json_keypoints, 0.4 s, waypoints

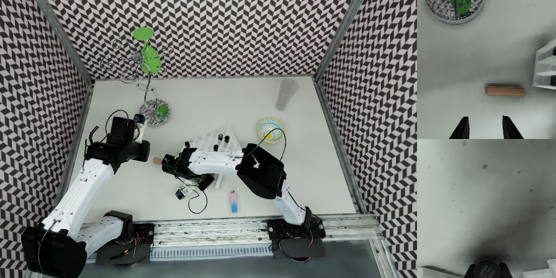R 202 15 16, 24 -26 -93, 78 63 2, 19. L 266 234 162, 53 -14 -84, -25 -97 0, 30. Camera -155 16 933, 50 -2 -86, -3 -100 0
{"right": {"points": [172.8, 46.2, 128.0, 186.4, 2.4, 15.4, 216.7, 26.9, 16.3]}, "left": {"points": [202.3, 250.5, 262.7, 260.0, 209.9, 162.5, 272.4, 258.3, 162.4]}}

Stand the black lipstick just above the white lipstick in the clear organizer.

{"right": {"points": [170.0, -0.6, 208.7, 201.7, 9.9, 92.6, 225.5, 18.8, 103.2]}, "left": {"points": [202.0, 250.0, 264.5, 259.6, 209.8, 164.1, 273.0, 257.7, 165.0]}}
